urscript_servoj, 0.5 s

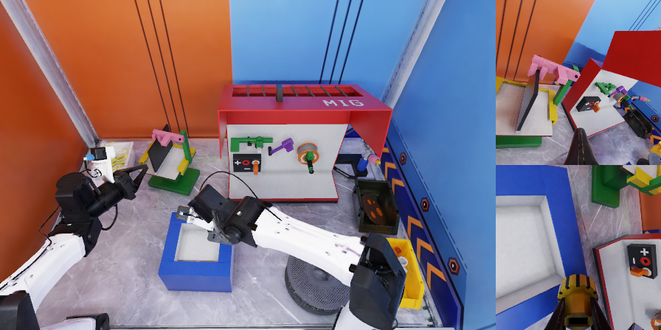R joints 58 94 79 -44 20 -29, 268 10 187, 55 22 -80, 83 -22 51, 24. L joints 3 70 37 27 38 -26, 379 219 267, 82 -57 -9, -46 -74 49, 0. Camera -127 -58 873, 65 -1 -76, -1 -100 0
servoj([1.0139, 1.6355, 1.3867, -0.7695, 0.3503, -0.5103]) # right
rq_move(191) # right
servoj([0.0510, 1.2272, 0.6488, 0.4791, 0.6568, -0.4590]) # left
rq_move(255) # left

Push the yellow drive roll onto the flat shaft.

servoj([0.9837, 1.5167, 1.0527, -0.1572, 0.5199, -0.3103]) # right
rq_move(221) # right
